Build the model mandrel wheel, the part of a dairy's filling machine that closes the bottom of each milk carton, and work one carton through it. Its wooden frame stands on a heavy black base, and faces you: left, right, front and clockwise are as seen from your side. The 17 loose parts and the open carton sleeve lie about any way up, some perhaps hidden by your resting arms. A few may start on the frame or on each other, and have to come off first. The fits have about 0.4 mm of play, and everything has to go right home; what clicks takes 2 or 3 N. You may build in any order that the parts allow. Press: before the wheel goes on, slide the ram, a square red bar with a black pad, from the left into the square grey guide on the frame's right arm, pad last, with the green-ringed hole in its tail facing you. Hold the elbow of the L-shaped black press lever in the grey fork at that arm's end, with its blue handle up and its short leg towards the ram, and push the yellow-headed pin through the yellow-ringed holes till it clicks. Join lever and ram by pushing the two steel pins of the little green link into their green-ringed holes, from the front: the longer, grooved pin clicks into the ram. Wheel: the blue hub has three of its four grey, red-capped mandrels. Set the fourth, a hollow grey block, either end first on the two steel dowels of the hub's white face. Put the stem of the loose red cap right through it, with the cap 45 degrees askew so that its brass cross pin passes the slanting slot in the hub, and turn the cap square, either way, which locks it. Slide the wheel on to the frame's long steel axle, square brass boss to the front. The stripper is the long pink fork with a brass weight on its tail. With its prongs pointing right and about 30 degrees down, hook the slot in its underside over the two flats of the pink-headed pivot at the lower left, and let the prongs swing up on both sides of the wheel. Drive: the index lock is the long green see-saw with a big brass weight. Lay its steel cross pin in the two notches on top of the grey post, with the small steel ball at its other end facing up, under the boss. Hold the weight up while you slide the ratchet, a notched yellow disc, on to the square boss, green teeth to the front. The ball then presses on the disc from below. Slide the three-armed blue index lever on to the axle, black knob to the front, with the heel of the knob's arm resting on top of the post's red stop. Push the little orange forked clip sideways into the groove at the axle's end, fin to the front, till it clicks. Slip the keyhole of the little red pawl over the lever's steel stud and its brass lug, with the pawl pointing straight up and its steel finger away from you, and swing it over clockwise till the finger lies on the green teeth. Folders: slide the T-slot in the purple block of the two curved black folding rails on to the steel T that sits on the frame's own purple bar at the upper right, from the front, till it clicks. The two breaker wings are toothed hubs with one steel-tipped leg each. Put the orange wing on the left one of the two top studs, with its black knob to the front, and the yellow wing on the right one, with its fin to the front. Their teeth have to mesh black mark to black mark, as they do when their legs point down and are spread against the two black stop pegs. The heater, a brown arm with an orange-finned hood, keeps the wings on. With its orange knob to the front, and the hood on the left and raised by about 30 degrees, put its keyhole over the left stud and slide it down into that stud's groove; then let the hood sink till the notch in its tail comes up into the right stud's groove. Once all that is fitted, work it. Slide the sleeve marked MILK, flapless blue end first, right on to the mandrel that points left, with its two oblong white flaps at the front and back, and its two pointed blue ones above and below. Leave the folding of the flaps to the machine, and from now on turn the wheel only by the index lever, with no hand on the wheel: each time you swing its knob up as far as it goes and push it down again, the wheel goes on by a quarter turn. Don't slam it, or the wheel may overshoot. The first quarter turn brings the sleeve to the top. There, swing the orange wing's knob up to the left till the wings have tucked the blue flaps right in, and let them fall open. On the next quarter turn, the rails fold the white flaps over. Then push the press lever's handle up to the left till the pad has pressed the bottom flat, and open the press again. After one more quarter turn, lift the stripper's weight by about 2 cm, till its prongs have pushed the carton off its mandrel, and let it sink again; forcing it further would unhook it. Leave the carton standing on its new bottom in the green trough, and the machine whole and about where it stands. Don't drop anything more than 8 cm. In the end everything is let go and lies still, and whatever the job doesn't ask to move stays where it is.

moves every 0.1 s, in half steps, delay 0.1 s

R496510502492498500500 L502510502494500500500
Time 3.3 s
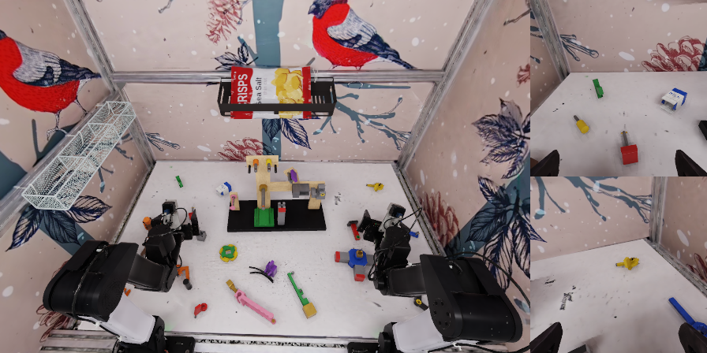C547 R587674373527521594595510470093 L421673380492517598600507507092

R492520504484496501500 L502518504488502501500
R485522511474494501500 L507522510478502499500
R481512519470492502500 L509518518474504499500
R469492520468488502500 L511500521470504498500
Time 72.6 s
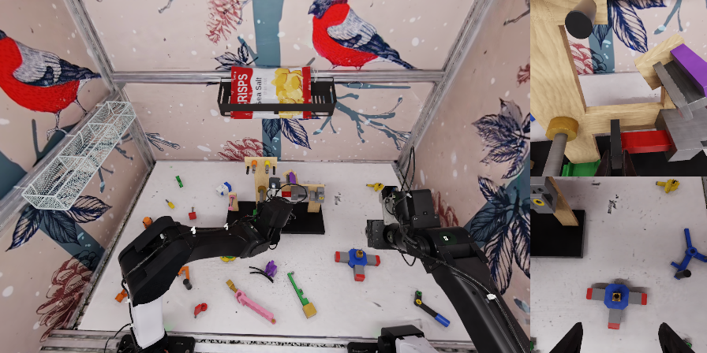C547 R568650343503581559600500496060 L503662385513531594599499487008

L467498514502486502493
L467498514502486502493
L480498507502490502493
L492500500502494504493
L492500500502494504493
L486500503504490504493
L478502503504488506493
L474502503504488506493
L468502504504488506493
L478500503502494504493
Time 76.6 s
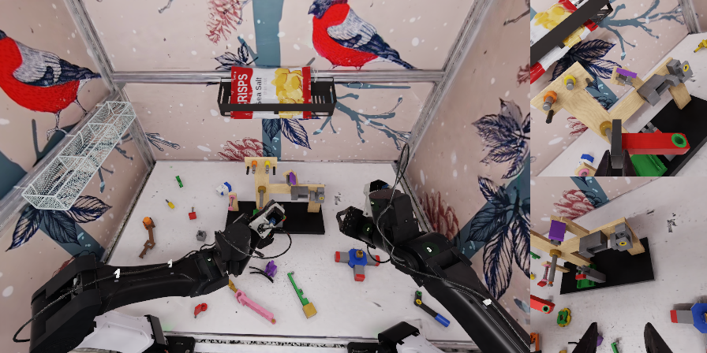C547 R542640349472561574585551490036 L495644359543511590568562460008

R367408479502502614500 L541432444585562560493
R374410469496496610500 L539434440585556554493
R393426478493494591500 L537446444570546540493
R409444489492492571500 L533458450554538529493
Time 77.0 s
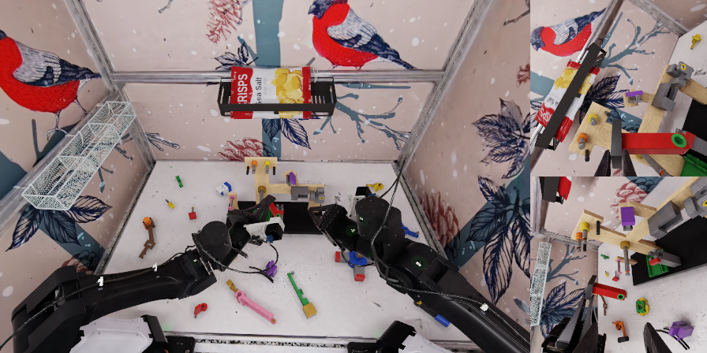C547 R521630345445540573550586491035 L494636357559497581538589475008

R436468507494496544500 L536474456535532518493
R455490514495498526500 L536484462523528511493
R475496511499500514500 L536490466514524505493
R484494505503500510500 L534494468510522503493
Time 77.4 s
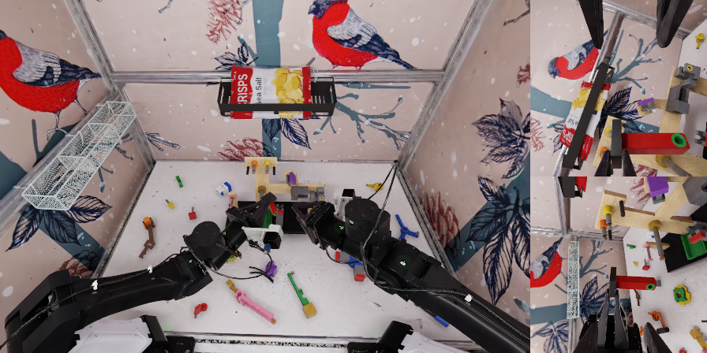C547 R512627345437531571532594488035 L494632355564492576528595487008

R490492501502498508500 L532496470508522502493
R492494500 L532496470506522502493
R494496500 L532496470506522502493
R494498500 L533496472506522502493
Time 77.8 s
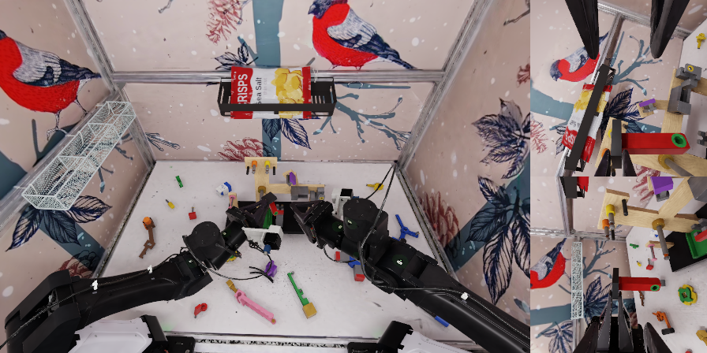C547 R511626346436529571529595488035 L494632355565491576528595488008

R496498502 L533498472506522500493
R496498500 L531496472504520500493
R496498500 L533498472504520500493
R496498500 L533498472504520502493
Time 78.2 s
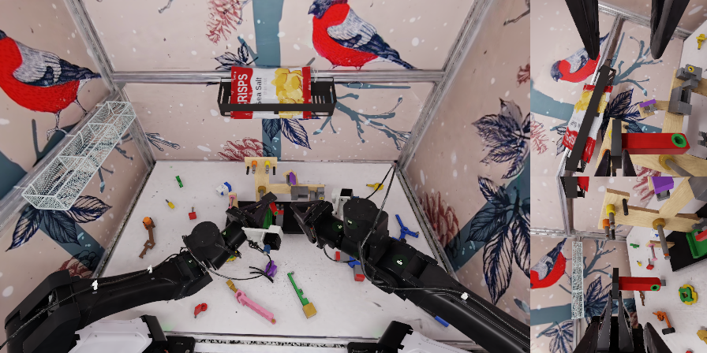C547 R511626346436529571529595488035 L494632355565491576528595488008

R496498502 L533498472504520502493
R496498500 L533498472504520502493
R496498500 L533498472504520502493
R496498500 L533498472504520502493
R496498502 L527498477504518500493
R496498500 L525498479504516500493
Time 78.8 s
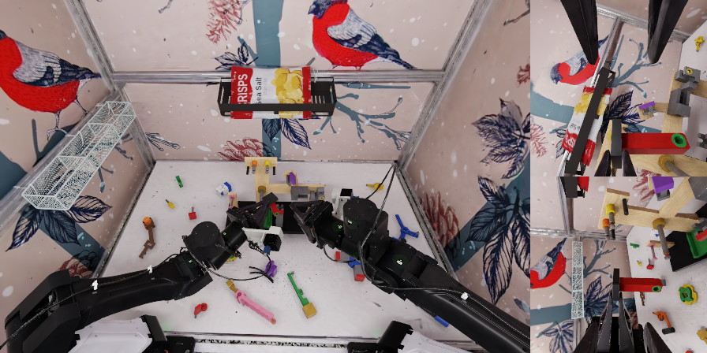C547 R511626346436529571529595488035 L495632354567490574527596488008

R496498500 L517500485502512500493
R496498500 L513504489500508500493
R496498500 L512504491500506500493
R496498500 L512504493
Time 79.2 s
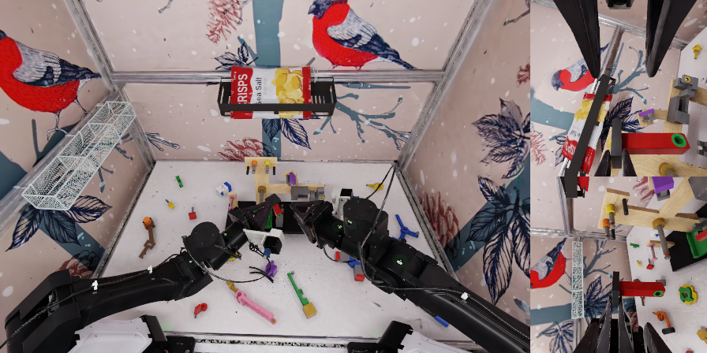C547 R511626346436529571529595488035 L496631353569489571527596488008

L512504493
L510506493
L510506493
L510506495
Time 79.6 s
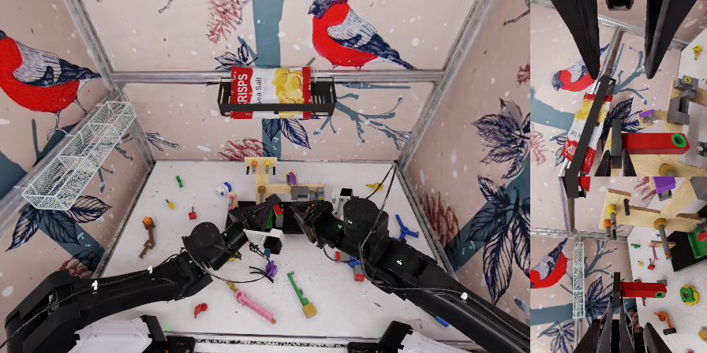C547 R510626346435528571528595488035 L496631352569489571527596488008

L510506495
L510506495
L510506495
L510506495
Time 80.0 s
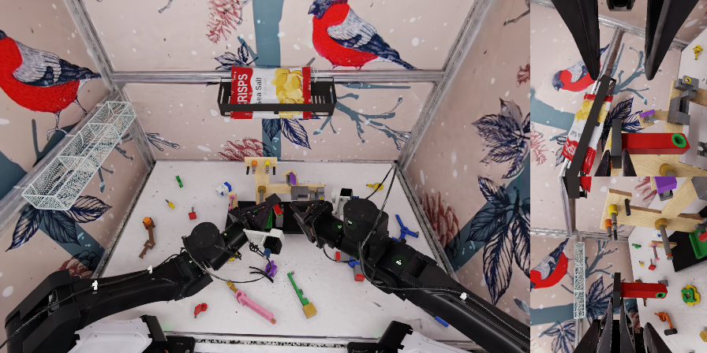C547 R510626346435527571528595489035 L496631352569489571527596488008

L510506495
L510506495
L506504496
L504500496
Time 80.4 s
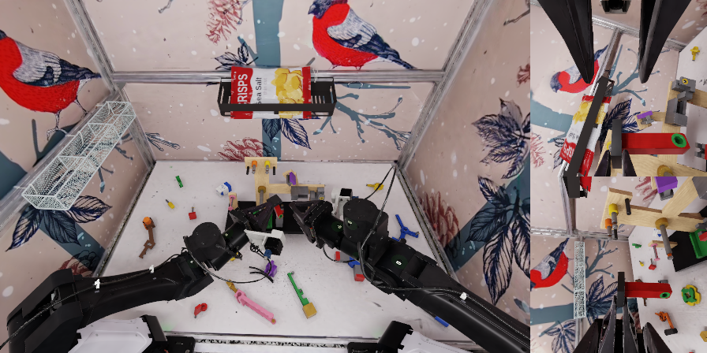C547 R510626346435527571528595489035 L497632352570489570526596488008

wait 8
R496502506498504502500
R495502510498508502500
R491504511496506502500
R493500512498508502500
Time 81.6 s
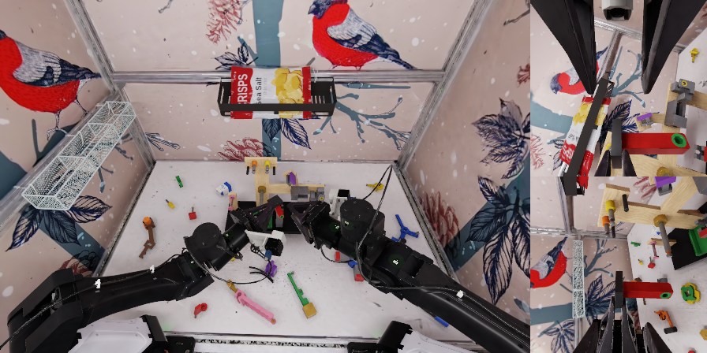C547 R509627346435529570528595487035 L498632352571489570527596488008

R497494512500508504500
R501488510502506504500
R504484508502506504500
R506484508502506504500
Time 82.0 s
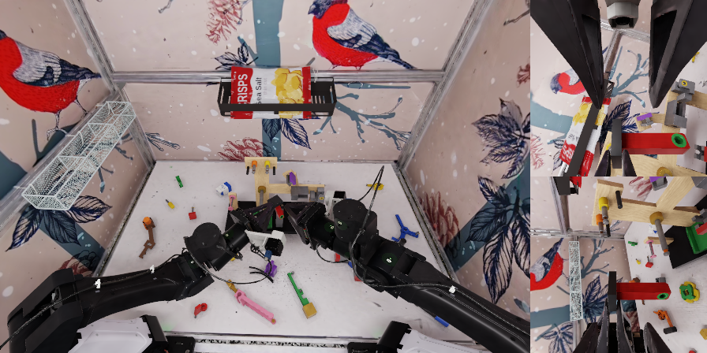C547 R507629347436530570528595485035 L498632352571489570527596488008

R506484508504506502500
R506484508504506502500
R506484508504504502500
R504484506504504502500
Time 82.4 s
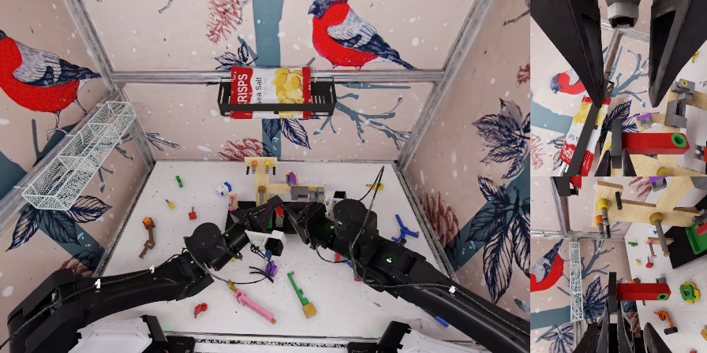C547 R507629347436530571527595484035 L498632352571489570527596488008

R504484506
R504484506
R504484506
R504484506504504502500
R504484506
R504484506
R502484504
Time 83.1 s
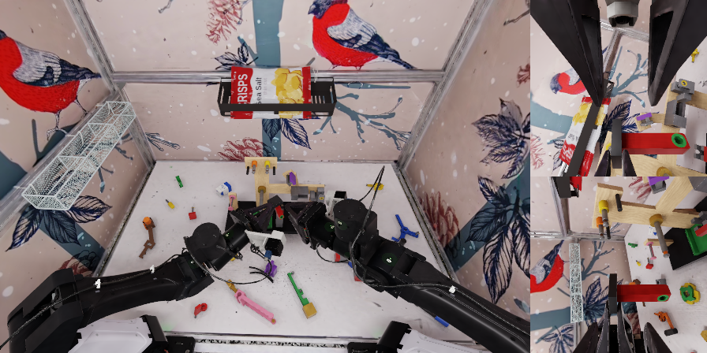C547 R508629347436530571527595484035 L498632352571489570527596488008

R502484504
R502486504
R502486504
R502486504
R502486504
R502486504
R502486504
R502486504
R502488504
R502490502
R500496500
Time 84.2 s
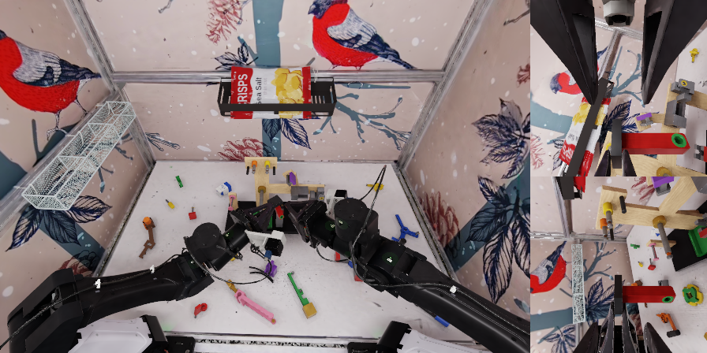C547 R508627347437529572526595485035 L498632352571489570527596488008

hold
R494498508502500502500
R487496519
R481500523
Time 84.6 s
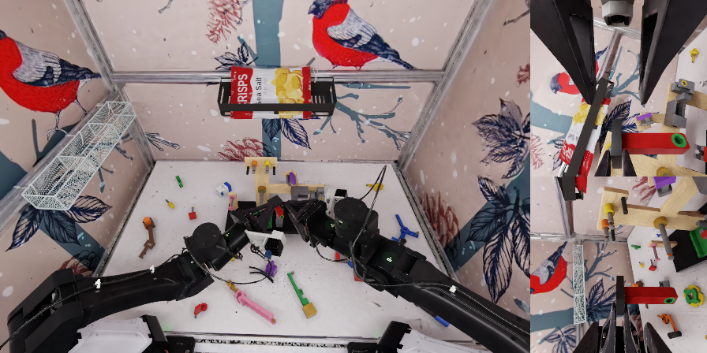C547 R507627348437528572526595485035 L498632352571489570527596488008

R479502521
R485502517
R487500515
R489498513
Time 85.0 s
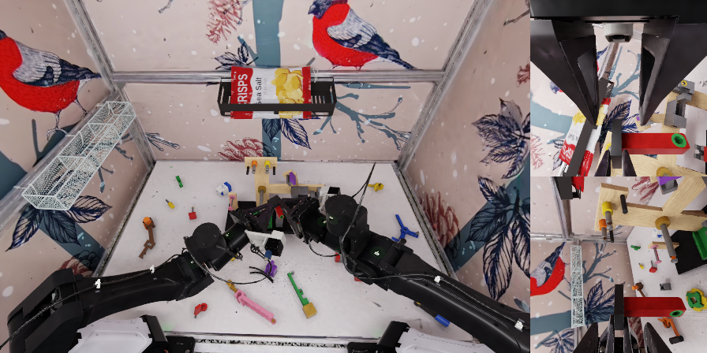C547 R504629351437529572526595485035 L498632352571489570527596488008

R493498510
R493498510
R493500510500498500500
R494500508
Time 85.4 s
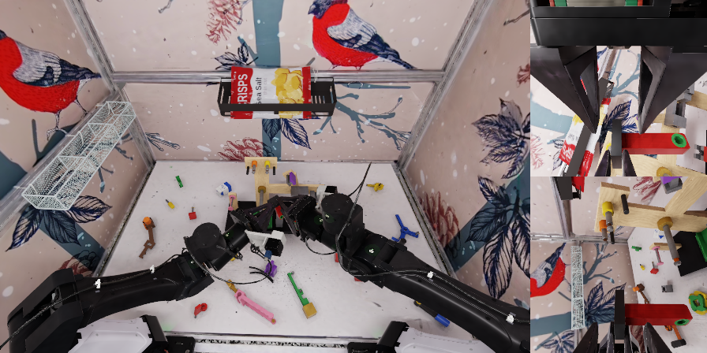C547 R503629353437528572526595486035 L498632352571489570527596488008

R496500504
hold
hold
R498498500500498500465
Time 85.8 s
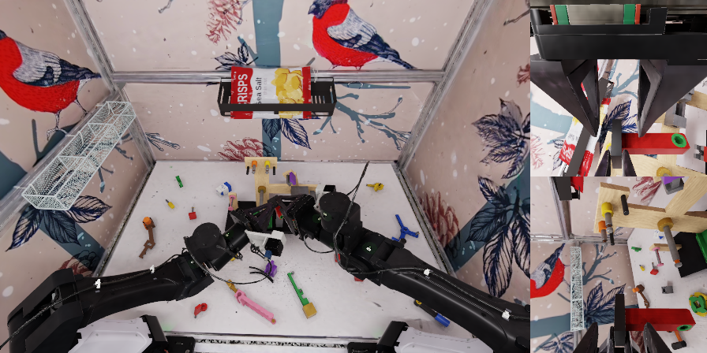C547 R502630354437529572526595485035 L498632352571489570527596488008

R498500500500498500465
R498500500500498500485
R498500500500498500493
R498500498500498500493
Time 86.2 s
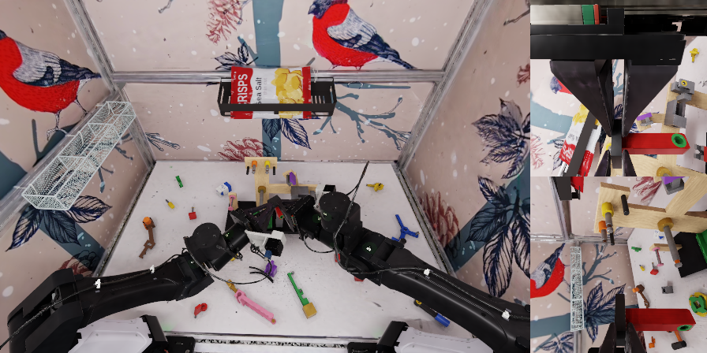C547 R502629354437529572526595485008 L498632352571489570527596488008

R498500498500498500493
R500500500
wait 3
L500500500500500500514
L500500500500500500506
L500500500500500502516
L500504498500500502508
L489508487498502502507
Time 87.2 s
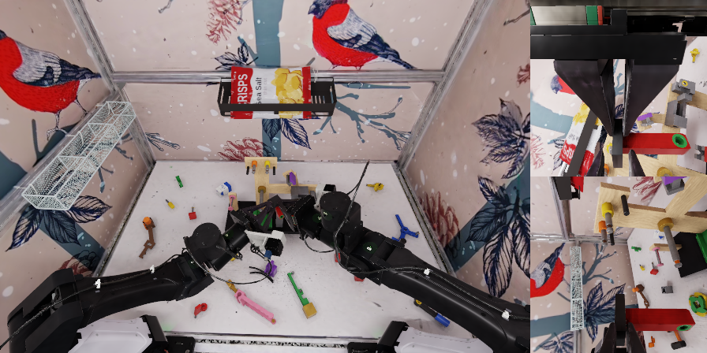C547 R502630354437529572526595485008 L498631352571489570527596488021

L481510473
R500506504504504492493 L460524472488500505500
R503512512509510483493 L449538477476496505500
R499534520518516459493 L437560513454486504512
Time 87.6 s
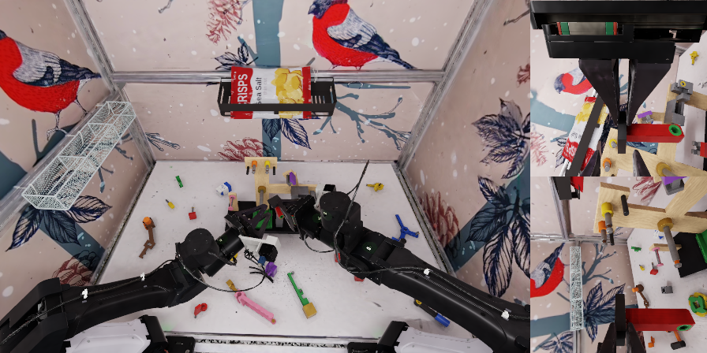C547 R503630354438529573527595486008 L494631347572488569529595487024

R497550526527524437493 L430578548434476503512
R493564520534524418493 L416594577414464499515
R497570516537526406493 L404592583404458493509
R507564510541526398493 L388574570403450483513
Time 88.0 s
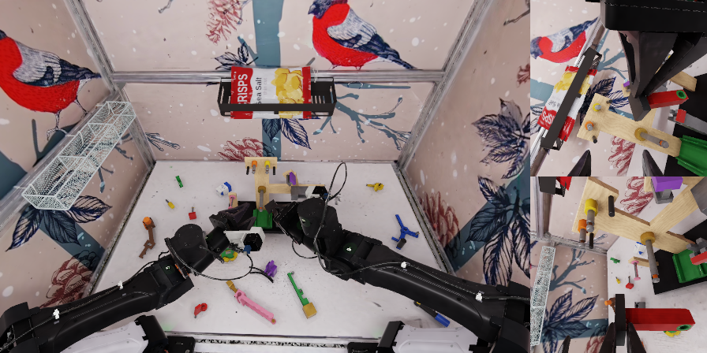C547 R499640356451538579553584492008 L482638354562506578534587466041

R510554503543526396493 L377568553403446477509
R516540495544526394493 L371568525404442471512
R519530487544526394493 L368570505406438469508
R515522487541522402493 L367568481410434465505
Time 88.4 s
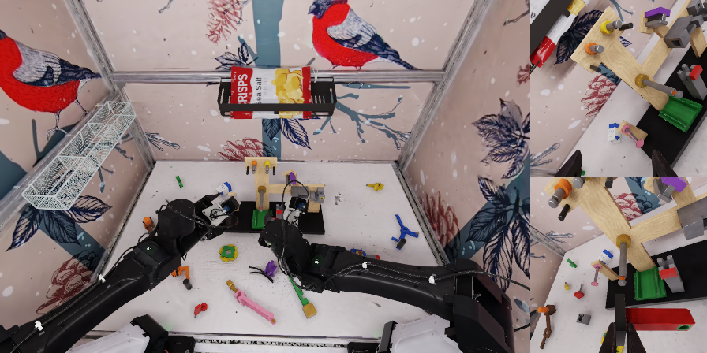C547 R496652354476541588588548501008 L463643364540534585559562448057

R509518489537518412493 L366562463412430465500
R509514518529514436493 L371554443418426462500
R506512542522510455493 L374546427420422460500
R511508561517508473493 L387538414430424462500
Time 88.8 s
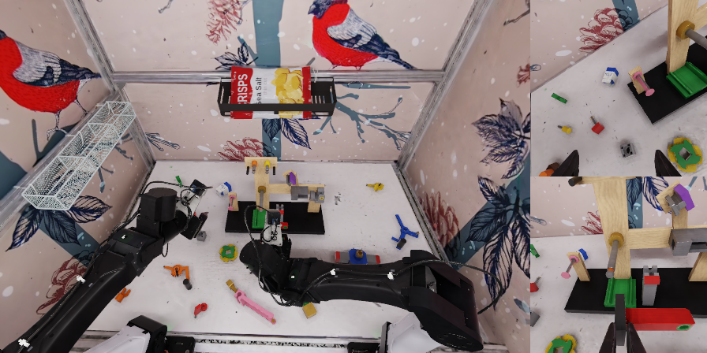C547 R494658354493533594599509504008 L442648362518559579586529458059

R516504573513508485493 L397530407436426463500
R516502575510506491493 L426522420450442473500
R508502570506502494493 L446512435463456480500
R501500554 L472512455475476487500
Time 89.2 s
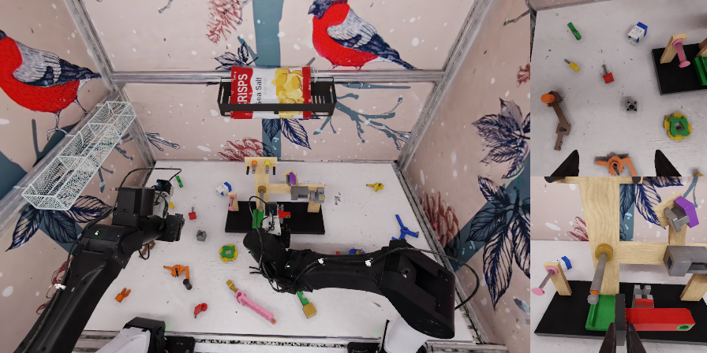C547 R496660365500528596600501500008 L427649353504575566599505488059

R500502540502500498493 L484510469484488495500
R497502520 L491506478488494499500
R496504508 L493502484492498500500
R498506502 L493500486492498500500
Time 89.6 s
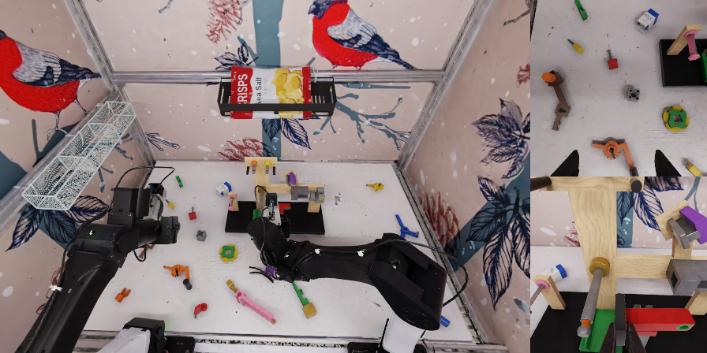C547 R497660372501527596600501499008 L425650350502578562600501495059

R500508500 L493498488494498500500
R502508500 L493498488494498502500
R502508500 L493498490
R502508500 L493498490
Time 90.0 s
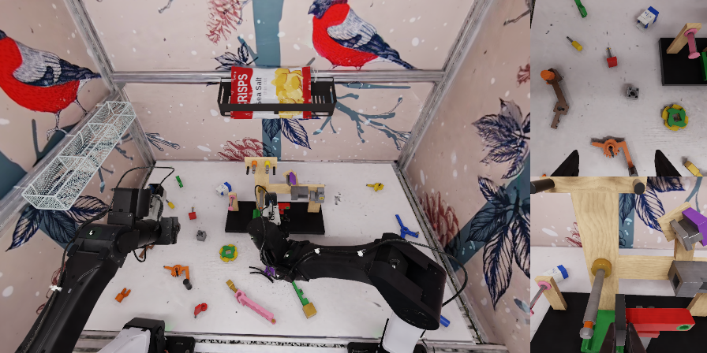C547 R496660372500527596600501500008 L425650349503579561600500496059

R502508500 L491498490
R502508500 L491498490
R502508500 L491498490
R502508500 L493498490
R502506500 L493498490
R502504500 L493498490
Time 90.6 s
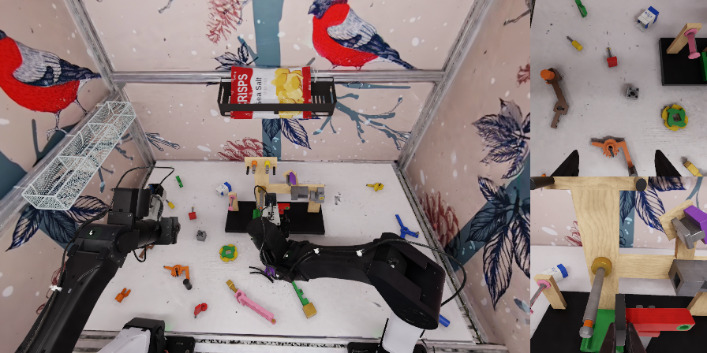C547 R496660372500527596600500500008 L425650349503579561600500496059

L491498490
L491496490
L494498492
L496498494
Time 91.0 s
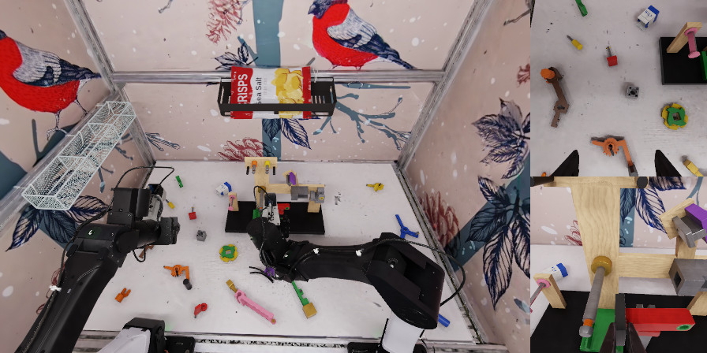C547 R496661372500527596600500500008 L425650349503579561600500496059

L496500494
L496500494
L494500494
L494500494
L496500494
L496498494
L496500494
L496498494
L496498494
R500500504 L494498494
R499500510 L494498494
R497498522500504502493 L496498494
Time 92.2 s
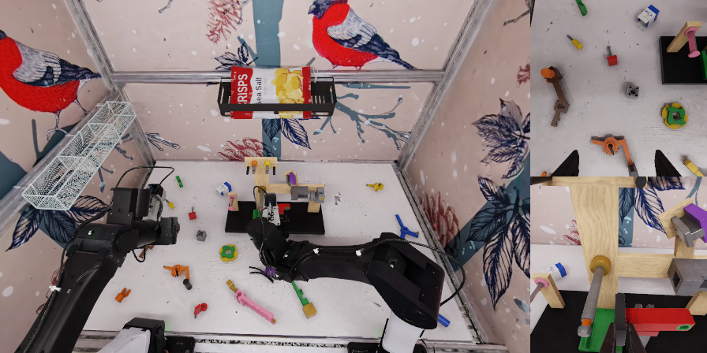C547 R497661372501527596600499499008 L425650349503579561600500496059

R495498528 L496498494
R495498524 L496498496
R497500520 L496498496
R495502516500500502493 L496498496
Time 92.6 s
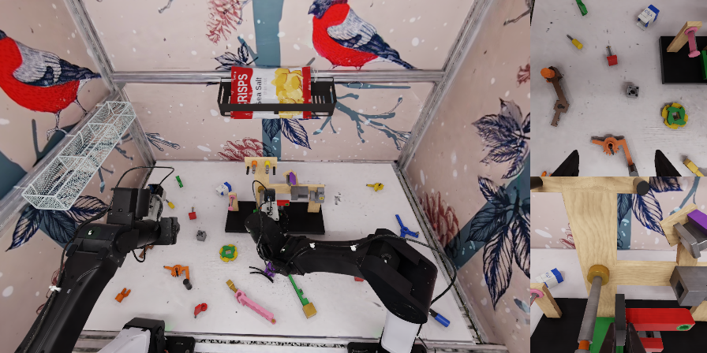C547 R496660376504527596600500496008 L425650349503580561600500496059

R493502516 L496498496
R493502518 L496498496
R493500512 L496500496
R493498512 L496502496
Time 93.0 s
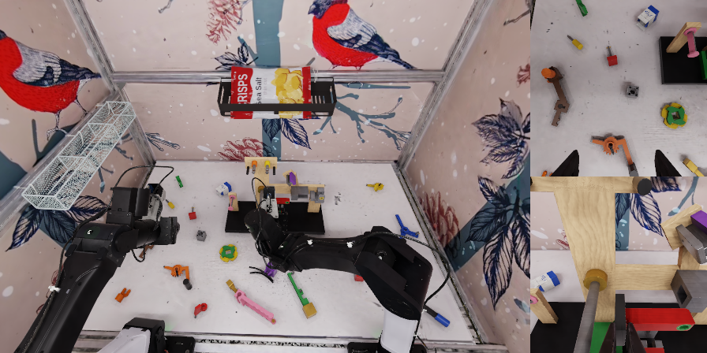C547 R497661379505527596600499495008 L425650348503580561600500496059

R493498512500496504493 L496504496
R493500510 L496504498
R492500506 L496502498
R490500503 L496502500
